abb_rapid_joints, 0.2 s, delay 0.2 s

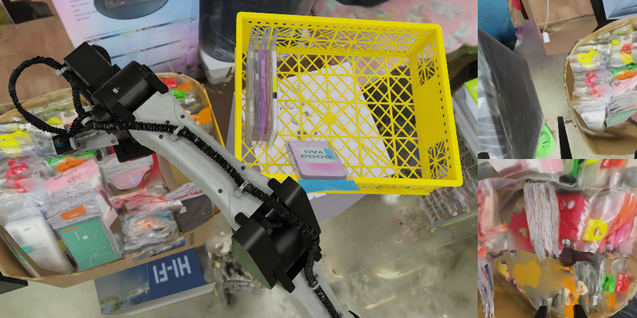R joints 45 131 125 -74 3 -63, 350 28 112, 16 10 -98, 94 29 18, 17. L joints 14 78 97 -84 7 11, 278 355 290, 44 -3 -90, 1 -100 3, 94. Camera 57 -84 911, 30 -8 -95, -4 -100 7
T_ROB_R: MoveAbsJ [44.8,130.6,125.1,-73.7,2.6,-62.6], vmax, fine, tool0;
T_ROB_R: g_MoveTo 17.2;
T_ROB_L: MoveAbsJ [13.6,78.2,97.4,-84.1,7.2,11.1], vmax, fine, tool0;
T_ROB_L: g_MoveTo 94.0;

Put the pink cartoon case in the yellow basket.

T_ROB_R: MoveAbsJ [46.6,151.5,151.3,-90.5,0.0,-62.4], vmax, fine, tool0;
T_ROB_R: g_MoveTo 18.0;
